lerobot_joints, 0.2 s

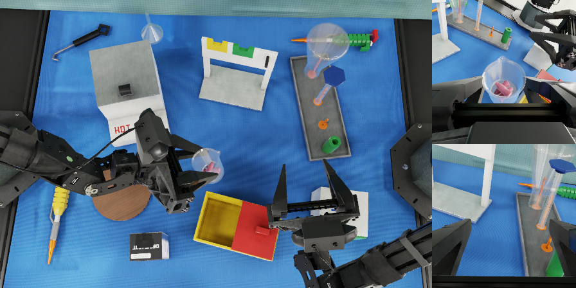R joints 39 27 26 -61 106 139, -27 -156 144, 99 11 -6, 12 -98 15, 66. L joints -14 5 46 -50 -34 11, -20 18 126, 23 -88 -43, -87 -38 32, 47. Camera -180 4 819, 27 0 -96, 3 -100 1
{"right_j1.pos": 39.3, "right_j2.pos": 27.2, "right_j3.pos": 26.3, "right_j4.pos": -60.7, "right_j5.pos": 105.6, "right_j6.pos": 139.5, "right_grip.pos": 97, "left_j1.pos": -14.0, "left_j2.pos": 5.0, "left_j3.pos": 46.3, "left_j4.pos": -49.9, "left_j5.pos": -33.9, "left_j6.pos": 10.6, "left_grip.pos": 70}

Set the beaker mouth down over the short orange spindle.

{"right_j1.pos": 43.5, "right_j2.pos": 30.8, "right_j3.pos": 21.3, "right_j4.pos": -64.6, "right_j5.pos": 109.8, "right_j6.pos": 134.9, "right_grip.pos": 98, "left_j1.pos": -17.1, "left_j2.pos": 4.1, "left_j3.pos": 46.1, "left_j4.pos": -43.7, "left_j5.pos": -37.3, "left_j6.pos": 0.9, "left_grip.pos": 5}
